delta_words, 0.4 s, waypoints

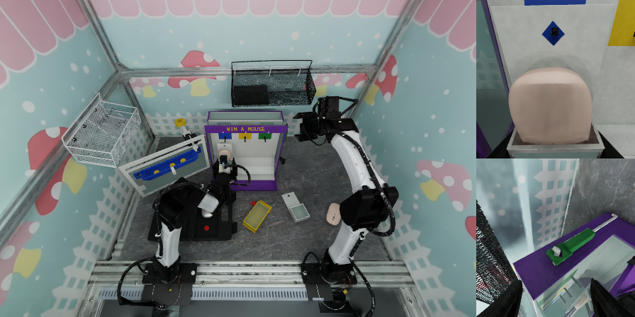R 246 573 627, -34 63 70, 10 77 -63, 66. L -62 745 577, 2 4 100, 100 0 -2, 66. Camera 881, 0 78 62, 100 1 0

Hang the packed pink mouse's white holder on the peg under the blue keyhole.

R right 0 tipnear 1 open 1 L left 1 up 1 away 10 tipleft 2 close 16
